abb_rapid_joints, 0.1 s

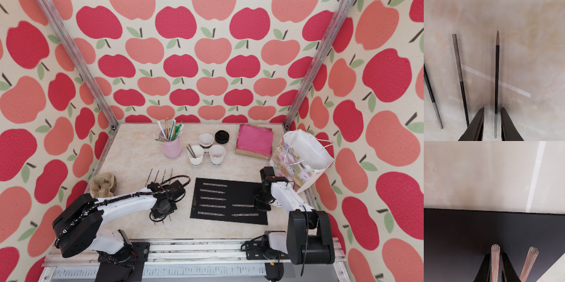R joints 0 75 37 -51 -10 93, 184 -275 19, 1 17 -99, -100 5 0, 12. L joints -49 85 43 -48 -6 -75, 160 150 14, 8 7 -99, 43 -90 -2, 18. Camera -114 -48 890, 63 -2 -78, -1 -100 1
T_ROB_R: MoveAbsJ [0.1,74.8,36.7,-50.9,-10.2,92.9], vmax, fine, tool0;
T_ROB_R: g_MoveTo 11.6;
T_ROB_L: MoveAbsJ [-48.8,84.6,43.4,-48.3,-5.5,-74.6], vmax, fine, tool0;
T_ROB_L: g_MoveTo 18.3;

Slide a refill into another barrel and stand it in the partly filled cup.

T_ROB_R: MoveAbsJ [0.1,74.8,36.6,-50.8,-10.2,92.9], vmax, fine, tool0;
T_ROB_R: g_MoveTo 0.0;
T_ROB_L: MoveAbsJ [-48.4,84.8,43.0,-46.6,-5.5,-74.1], vmax, fine, tool0;
T_ROB_L: g_MoveTo 17.9;
